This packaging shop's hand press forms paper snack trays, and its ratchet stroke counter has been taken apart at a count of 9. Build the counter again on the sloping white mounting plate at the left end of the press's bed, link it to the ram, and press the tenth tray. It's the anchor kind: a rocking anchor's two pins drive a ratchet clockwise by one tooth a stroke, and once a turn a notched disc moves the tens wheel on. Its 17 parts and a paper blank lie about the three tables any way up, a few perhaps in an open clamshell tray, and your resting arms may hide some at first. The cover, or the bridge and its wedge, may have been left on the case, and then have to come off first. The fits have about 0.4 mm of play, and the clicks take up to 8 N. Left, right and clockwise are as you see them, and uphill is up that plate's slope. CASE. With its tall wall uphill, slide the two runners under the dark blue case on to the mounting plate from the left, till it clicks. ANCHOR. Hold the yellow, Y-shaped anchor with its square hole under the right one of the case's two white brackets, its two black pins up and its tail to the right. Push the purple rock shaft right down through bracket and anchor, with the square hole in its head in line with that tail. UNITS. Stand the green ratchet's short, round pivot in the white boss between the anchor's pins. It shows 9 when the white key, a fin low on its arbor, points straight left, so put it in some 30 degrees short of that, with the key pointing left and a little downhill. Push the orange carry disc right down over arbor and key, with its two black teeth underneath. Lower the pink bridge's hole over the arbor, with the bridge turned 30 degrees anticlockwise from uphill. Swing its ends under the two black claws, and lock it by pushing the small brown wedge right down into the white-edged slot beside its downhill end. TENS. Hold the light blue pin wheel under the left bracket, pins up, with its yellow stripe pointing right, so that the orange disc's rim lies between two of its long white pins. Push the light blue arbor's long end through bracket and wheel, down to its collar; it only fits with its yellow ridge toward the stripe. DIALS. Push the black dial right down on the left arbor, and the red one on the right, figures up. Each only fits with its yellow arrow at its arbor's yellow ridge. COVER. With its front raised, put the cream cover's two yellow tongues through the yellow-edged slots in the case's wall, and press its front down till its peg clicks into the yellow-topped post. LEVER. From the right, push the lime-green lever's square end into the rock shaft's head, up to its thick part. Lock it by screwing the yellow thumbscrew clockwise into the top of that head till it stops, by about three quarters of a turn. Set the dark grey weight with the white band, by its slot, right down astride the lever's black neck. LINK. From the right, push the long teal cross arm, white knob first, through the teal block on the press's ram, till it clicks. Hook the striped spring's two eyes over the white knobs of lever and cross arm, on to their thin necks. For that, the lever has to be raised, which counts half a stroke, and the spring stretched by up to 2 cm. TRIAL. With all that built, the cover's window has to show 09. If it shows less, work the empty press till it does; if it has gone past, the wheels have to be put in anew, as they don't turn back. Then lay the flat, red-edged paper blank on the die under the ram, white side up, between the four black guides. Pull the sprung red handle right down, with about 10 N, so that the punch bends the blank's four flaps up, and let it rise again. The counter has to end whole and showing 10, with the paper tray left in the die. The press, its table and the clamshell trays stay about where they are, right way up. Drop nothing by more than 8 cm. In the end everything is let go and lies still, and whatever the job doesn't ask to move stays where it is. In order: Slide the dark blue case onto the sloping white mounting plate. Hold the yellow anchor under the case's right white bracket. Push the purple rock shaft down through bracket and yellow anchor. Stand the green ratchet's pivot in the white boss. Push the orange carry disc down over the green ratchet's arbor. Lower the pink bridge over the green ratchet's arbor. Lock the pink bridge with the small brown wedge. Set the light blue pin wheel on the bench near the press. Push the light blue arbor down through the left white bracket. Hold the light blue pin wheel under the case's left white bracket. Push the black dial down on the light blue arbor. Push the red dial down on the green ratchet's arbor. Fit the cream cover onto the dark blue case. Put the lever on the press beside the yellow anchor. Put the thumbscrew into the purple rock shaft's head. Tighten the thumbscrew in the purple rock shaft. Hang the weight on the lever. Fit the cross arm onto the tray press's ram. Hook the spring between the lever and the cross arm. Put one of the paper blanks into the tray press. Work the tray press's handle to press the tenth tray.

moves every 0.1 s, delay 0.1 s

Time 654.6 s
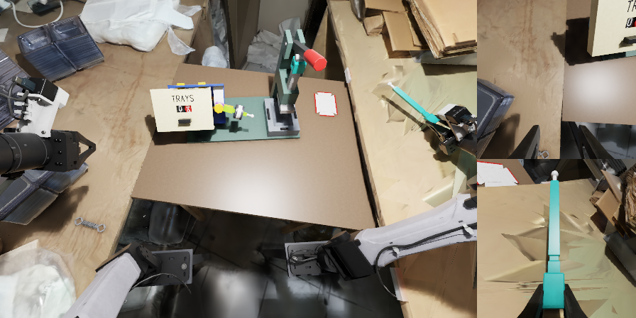C566 R643622338477544587562438548018 L422595298504584553600500492040

R479455529520490485490
R483459522517492487490
R477456523519491486490
R474455523521489485490
R467453524522487485490
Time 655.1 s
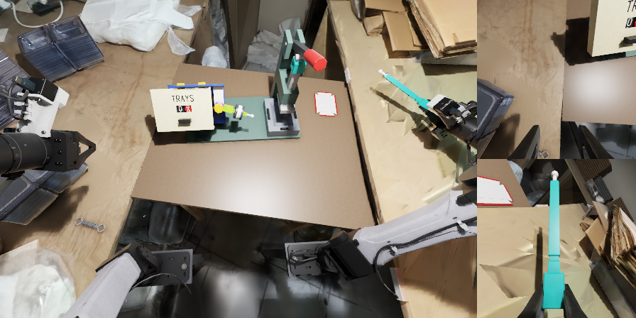C566 R636616346471533590551426544018 L422595298504584553600500492040

R463450525523485484490
R461451521523485484490
R461451516523486484490
R462453512522487485490
R462454509521487486490
